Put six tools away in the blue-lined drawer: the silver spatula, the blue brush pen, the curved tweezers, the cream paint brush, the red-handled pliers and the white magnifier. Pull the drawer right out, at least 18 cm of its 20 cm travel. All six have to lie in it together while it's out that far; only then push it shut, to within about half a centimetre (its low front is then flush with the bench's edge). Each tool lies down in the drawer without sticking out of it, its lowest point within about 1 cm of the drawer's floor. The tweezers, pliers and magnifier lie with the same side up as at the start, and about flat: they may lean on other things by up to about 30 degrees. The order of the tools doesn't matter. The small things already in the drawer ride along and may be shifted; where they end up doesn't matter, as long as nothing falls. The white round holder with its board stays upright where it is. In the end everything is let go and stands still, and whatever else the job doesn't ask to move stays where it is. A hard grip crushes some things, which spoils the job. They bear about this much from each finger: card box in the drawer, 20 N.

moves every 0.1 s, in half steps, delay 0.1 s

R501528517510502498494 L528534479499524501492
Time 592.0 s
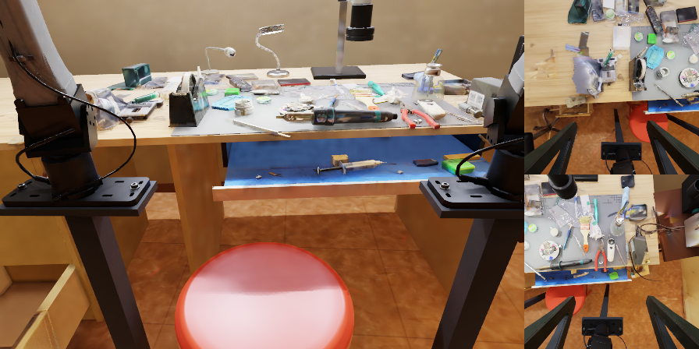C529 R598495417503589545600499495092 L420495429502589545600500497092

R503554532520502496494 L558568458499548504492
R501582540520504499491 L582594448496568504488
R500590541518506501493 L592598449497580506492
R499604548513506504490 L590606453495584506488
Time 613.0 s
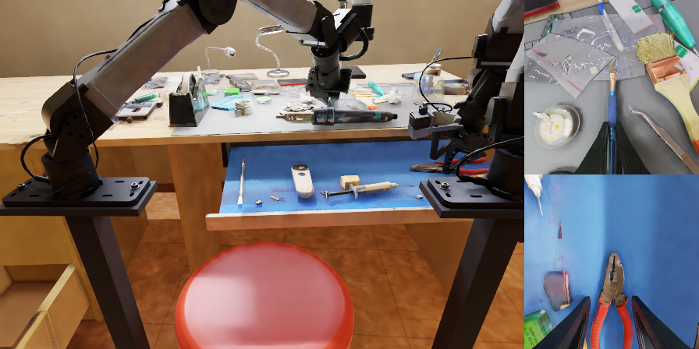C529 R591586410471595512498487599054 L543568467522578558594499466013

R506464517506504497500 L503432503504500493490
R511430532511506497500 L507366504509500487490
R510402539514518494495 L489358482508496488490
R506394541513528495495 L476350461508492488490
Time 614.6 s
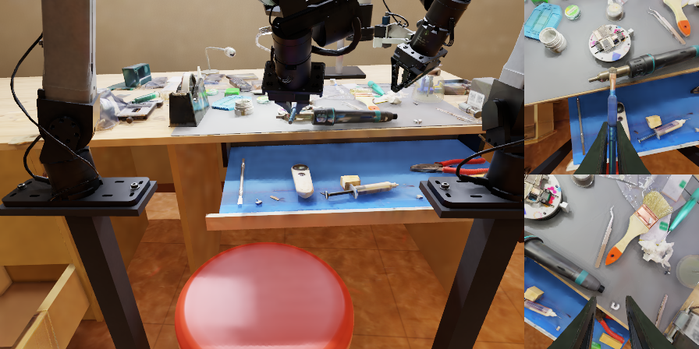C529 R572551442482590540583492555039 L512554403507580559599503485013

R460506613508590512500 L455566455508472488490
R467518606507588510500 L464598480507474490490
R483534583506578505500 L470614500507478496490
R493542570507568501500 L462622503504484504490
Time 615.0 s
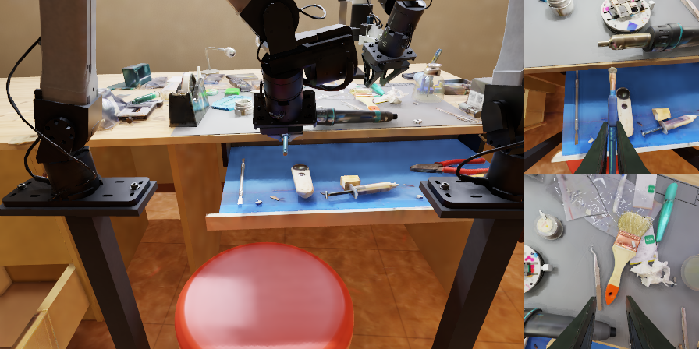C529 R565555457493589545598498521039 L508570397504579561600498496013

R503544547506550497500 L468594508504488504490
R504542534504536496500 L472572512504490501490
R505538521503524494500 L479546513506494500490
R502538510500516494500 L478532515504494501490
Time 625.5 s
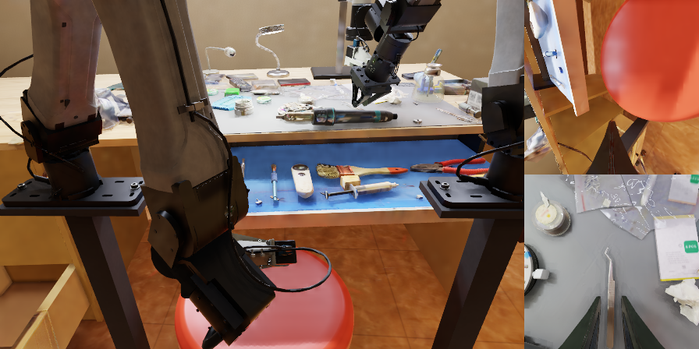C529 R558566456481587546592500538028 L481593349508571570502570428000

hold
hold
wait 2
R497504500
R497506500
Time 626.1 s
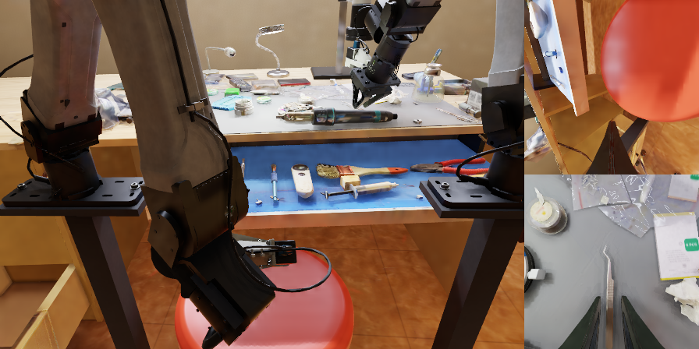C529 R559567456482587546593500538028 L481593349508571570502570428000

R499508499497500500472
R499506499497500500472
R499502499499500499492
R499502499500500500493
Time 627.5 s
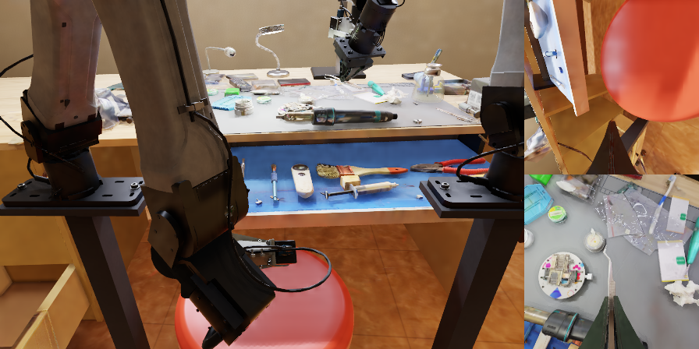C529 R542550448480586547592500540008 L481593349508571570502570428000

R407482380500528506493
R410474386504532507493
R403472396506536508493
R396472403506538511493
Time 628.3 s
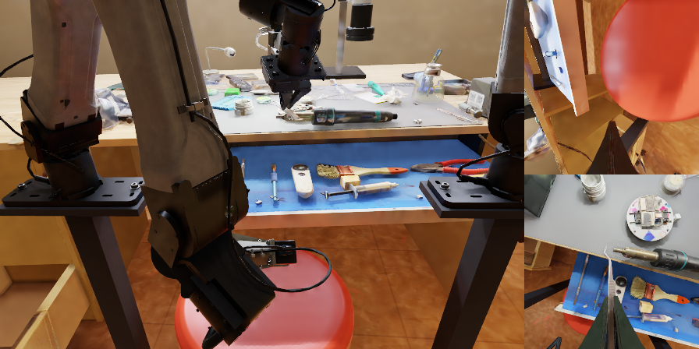C529 R507552407488588545597499526008 L481593349508571570502570428000

R439554462507536510493
R463594484506534505493
R479614505504530504493
R489622509503524500493
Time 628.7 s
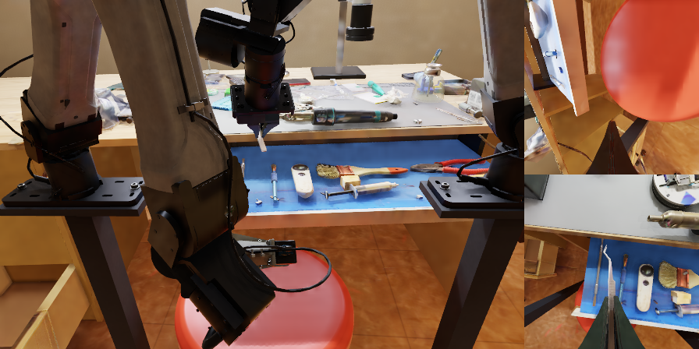C529 R496564399493588548599502511008 L481593349508571570502570428000

R496606510503518497493
R499590513503512497493
R499556513504508498493
R502534515506504500493
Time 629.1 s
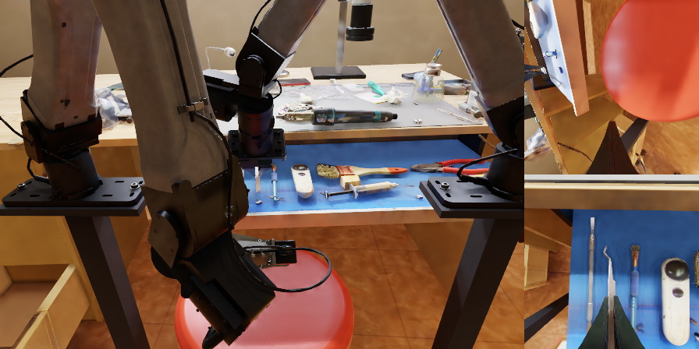C529 R495584399498588547600500503008 L481593349508571570502570428000

R502512515506504500493
R505502513
R506498511
R505496510
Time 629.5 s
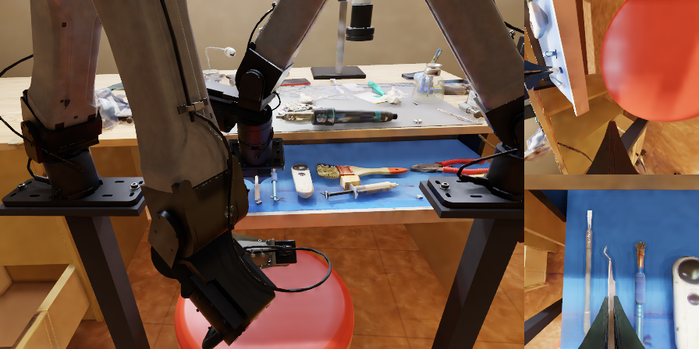C529 R494587400498588548600501502008 L481593349508571570502570428000

R505496510
R505496513
R505498510
R503498506
R502498504
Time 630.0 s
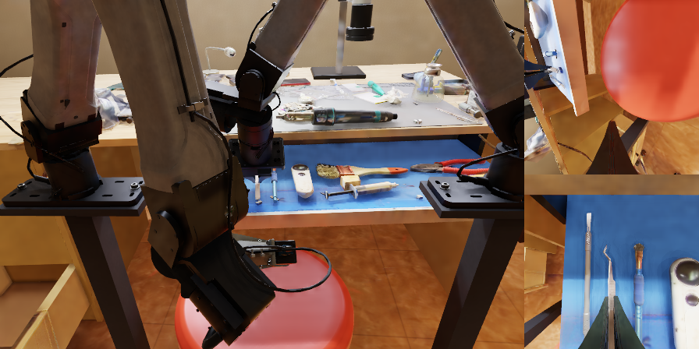C529 R495587400499587549600500502008 L481593349508571570502570428000

R500498503
hold
hold
R500500503499500501514
R499498501499500501513
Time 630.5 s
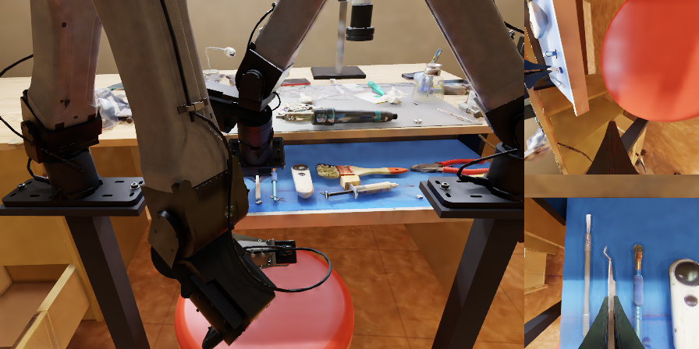C529 R495587401499587549600500501010 L481593349508571570502570428000

R499500501499500501510
hold
hold
hold
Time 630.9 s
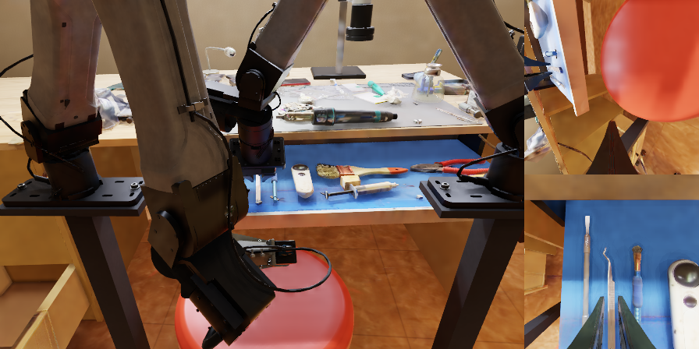C529 R495587401499587549600500501019 L481593349508571570502570428000

R498454496500498503500
R501410493500496506500
R520376494499496510500
R531356496501494517500
R576376497502496513500
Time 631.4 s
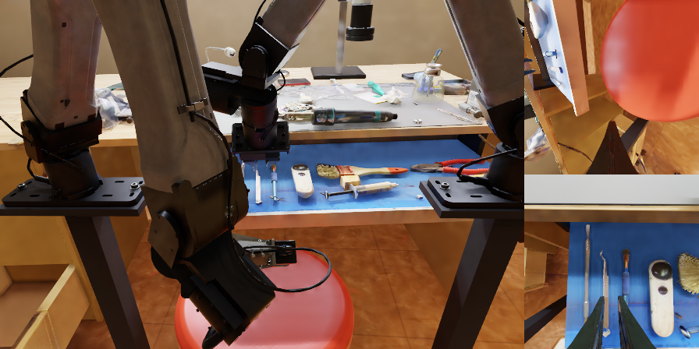C529 R498576400499587549600500502019 L481593349508571570502570428000

R613404496500496506500
R637422497
R640426499500496500500
R637428502501496499500
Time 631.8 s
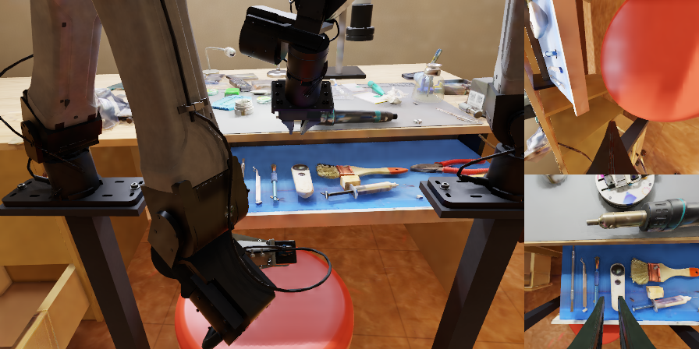C529 R518559401497587549600503500019 L481593349508571570502570428000

R634432500
R609450500501492499500
R583468499500490497500
R544490494497490494500
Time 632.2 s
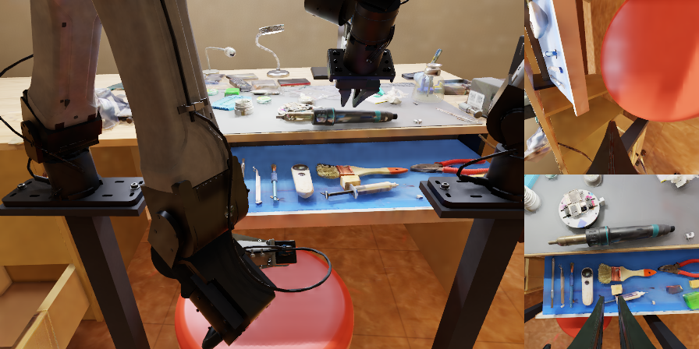C529 R541548403499586551600503497019 L481593349508571570502570428000

R519500491496490496500
R504502490496492499500
R504502490497494500500
R503502491
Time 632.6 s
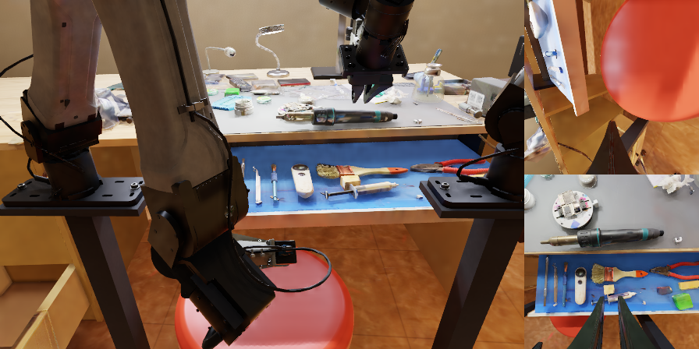C529 R543547403500586550600500500019 L481593349508571570502570428000

R503502491
R501500493
R501498496
hold
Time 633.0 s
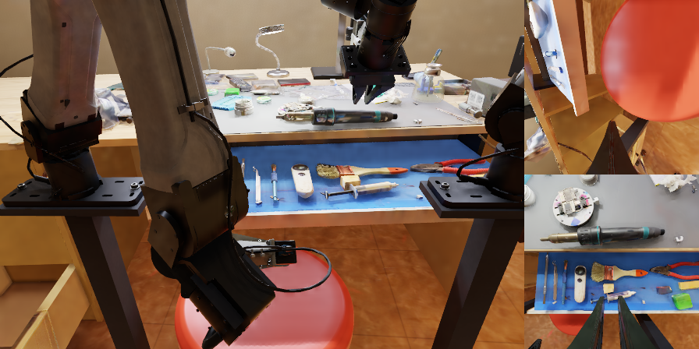C529 R544548402499587550600501501019 L481593349508571570502570428000

hold
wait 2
L497494544500500497500
L495488588
L493482616
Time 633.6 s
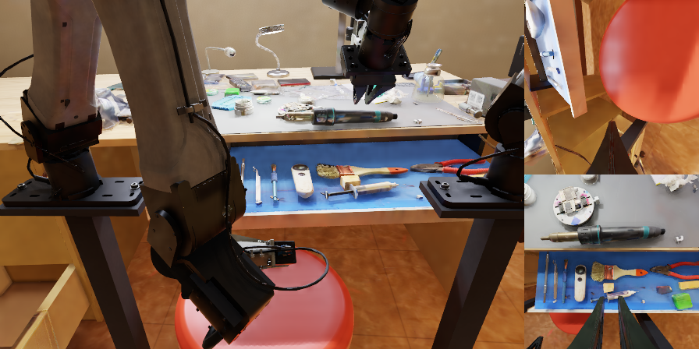C529 R544548402499587550600501502019 L480595351508573568504568427000

L501476616506506500500
L506480599507510501500
L500480591510512507500
L509480590510512504500
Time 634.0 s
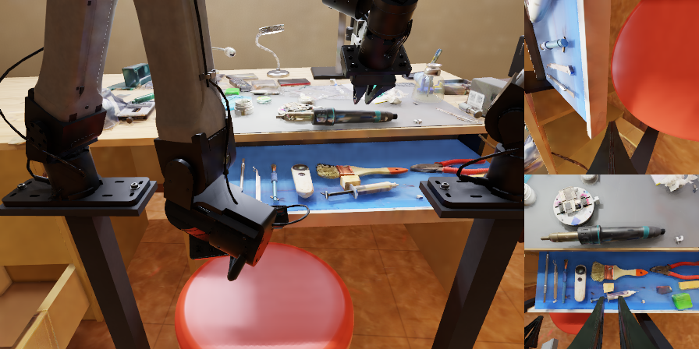C529 R544548402498587550600501502019 L480594368508574567508567426000

L517478593509510503500
L498476613514510508500
L475474635522508515500
L461480641523510522500
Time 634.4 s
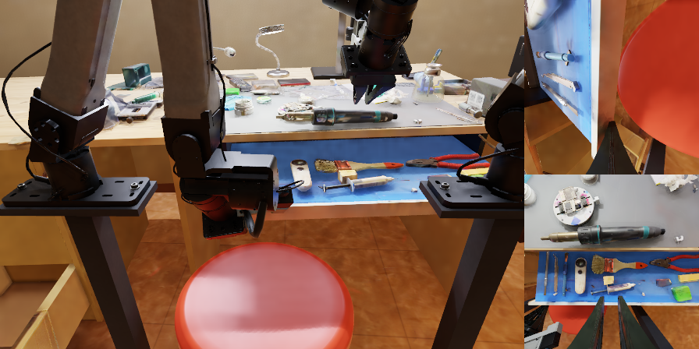C529 R544548402498587550600501502019 L484595380513577563511562422000

L454486640522510529500
L465484637522510529500
L476484637519508526500
L477486624516508523500
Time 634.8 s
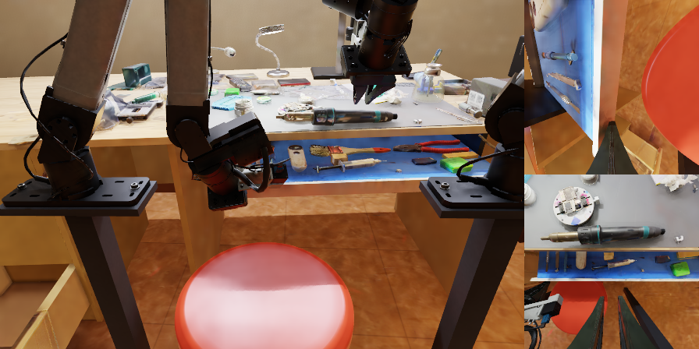C529 R544548402498587550600501502019 L483595400514575565510565424000

L481486614513506521500
L483488594512506517500
L489488580510504512500
L492490564510502510500
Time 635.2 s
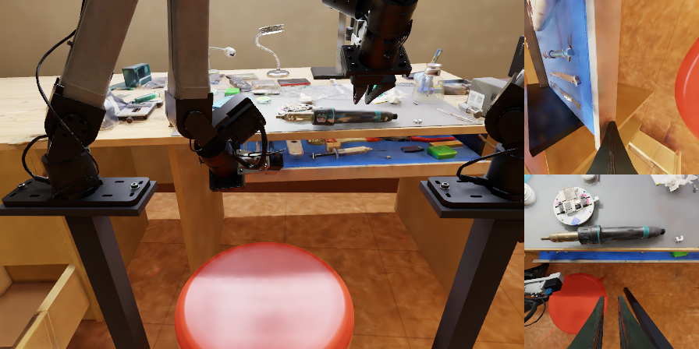C529 R544548402498587550600501502019 L481594415511573567504567426000

L493490554509500505500
L494488541507498504500
L495488531507498501500
L497488527507496501500
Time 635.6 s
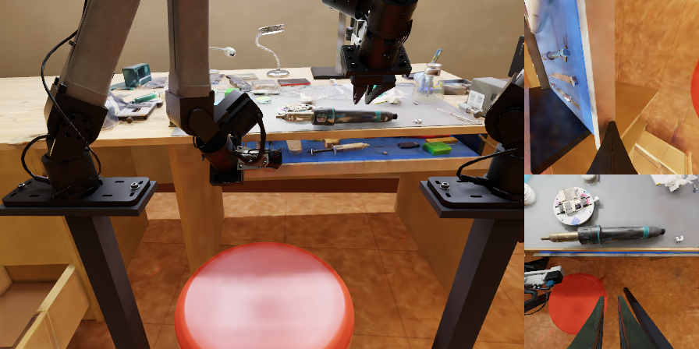C529 R544548402498587550600501502019 L481594420511573567500568426000

L497488524508494500500
L497488524507494498500
L495488526507494498500
L497488524507494498500
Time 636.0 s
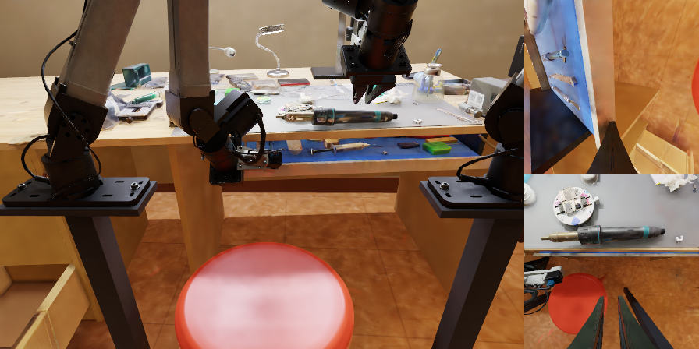C529 R544548402498587550600501502019 L481594421511573567499567426000

L496488519508494500500
L496488519508494500500
L496488519508494500500
L496488519508494500500
L496488519508494500500
L496488519508494500500
L496488519507494498500
L496488519507492498500
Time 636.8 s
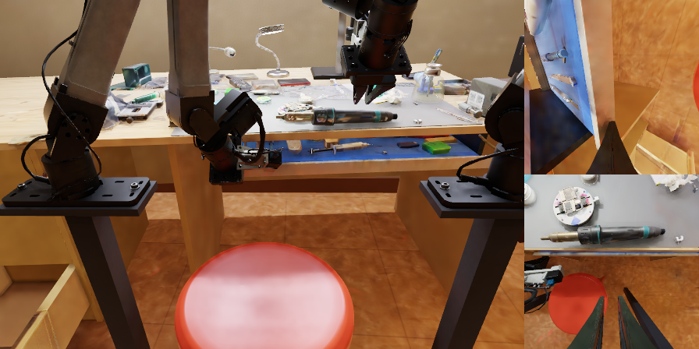C529 R544548402498587550600501502019 L481594421511574567498567426000

L496488519507492498500
L496488519507492498500
L482478484503492500514
L470470450497492500513
L465464429496494499520
L475466419494496492511
L477488422490498493511
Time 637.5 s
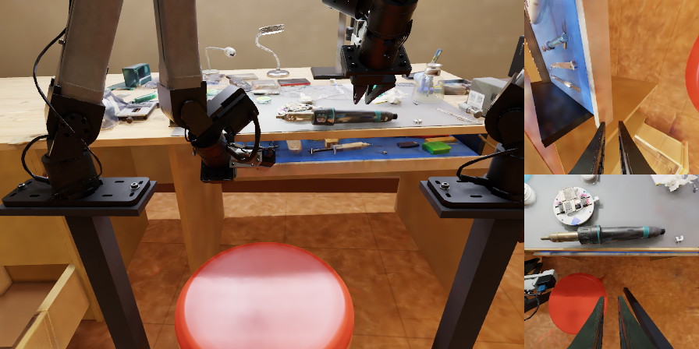C529 R544548402499587550600501502019 L476591415507574566498567425021

L478502430490496496507
L493502455493496493500
L506496476495498490500
L507494484498498490500
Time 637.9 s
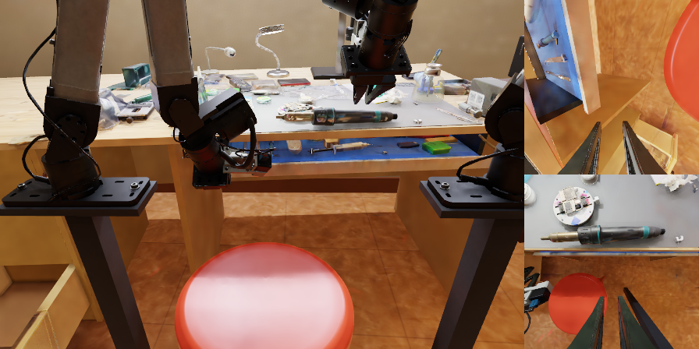C529 R544548402499587550600501502019 L474590408506576564500564424030

L505496483498500493500
L504496484497502494500
L504498484497502494500
L504498484497502494500
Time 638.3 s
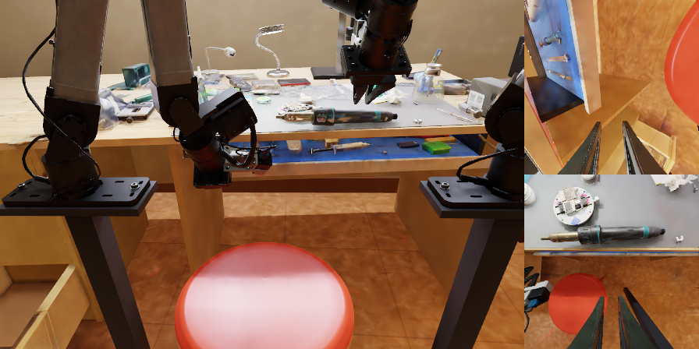C529 R544548402499587550600501502019 L475590408506576565501565424030

L504498484496502496500
L501498484
L498502487
L497506489
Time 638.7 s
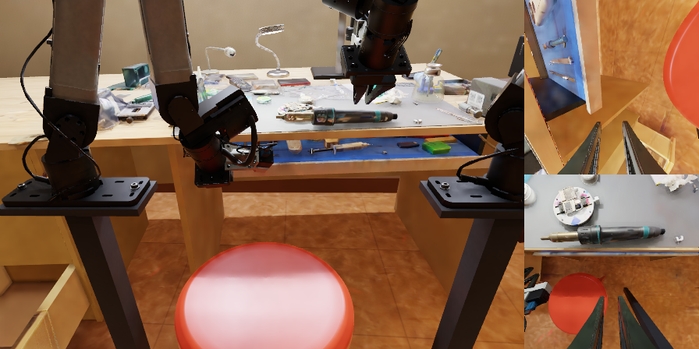C529 R544548402499587550600501502019 L476589407508576565502565424030

L497506492
L497504494
L497502497
hold
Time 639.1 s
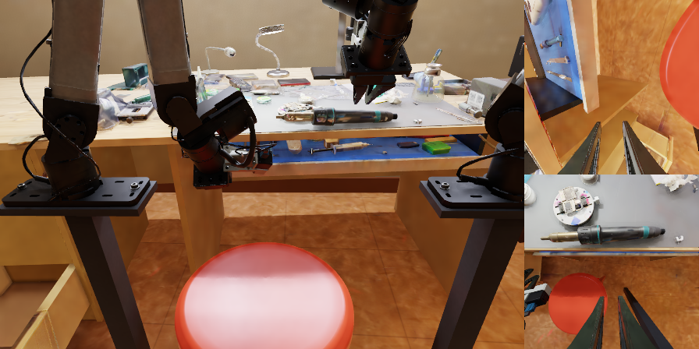C529 R544548402499587550600501502019 L475589406508577563502564423030

hold
hold
hold
hold
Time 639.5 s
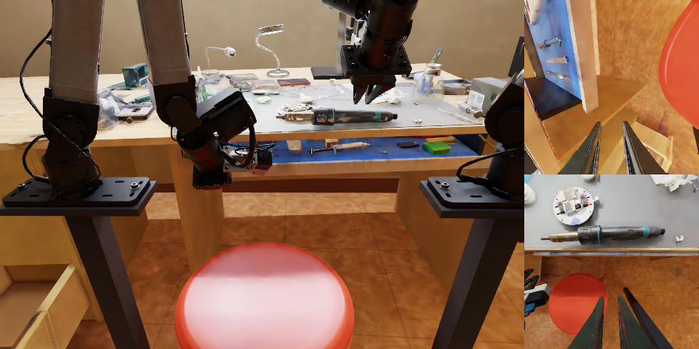C529 R544548402499587550600501502019 L475589406508577563502563423030

hold
hold
hold
hold
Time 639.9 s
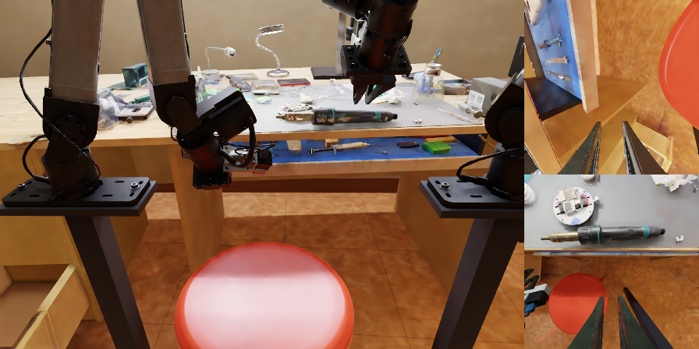C529 R544548402499587550600501502019 L475589406509577563502563423030

hold
hold
hold
hold
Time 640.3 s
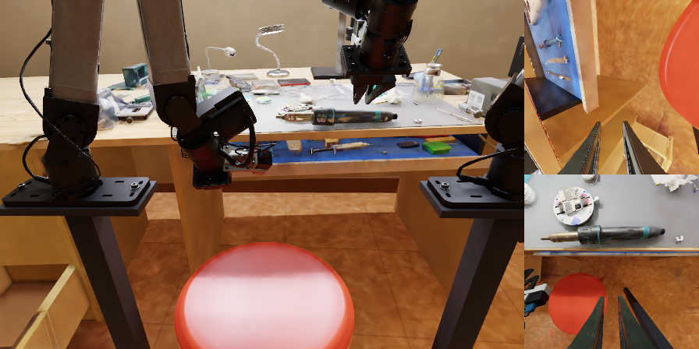C529 R544548402499587550600501502019 L475589406509577563502563423030

done
